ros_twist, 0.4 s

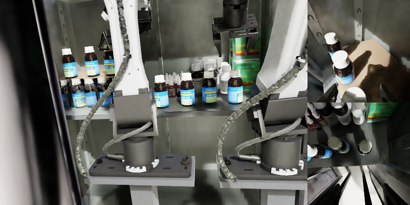R 289 -86 172, 47 -2 -88, -3 -100 1, 66. L 415 318 210, 43 84 -35, 89 -45 0, 64. Camera -406 1 248, 94 20 -29, 18 -98 -10

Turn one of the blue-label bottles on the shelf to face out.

right_twist: {linear: {x: 0.060, y: -0.043, z: -0.098}, angular: {x: -0.03, y: 0.04, z: -0.06}}
right_gripper: {position: 0.061}
left_twist: {linear: {x: -0.076, y: -0.078, z: 0.041}, angular: {x: 0.04, y: -0.04, z: -0.54}}
left_gripper: {position: 0.065}
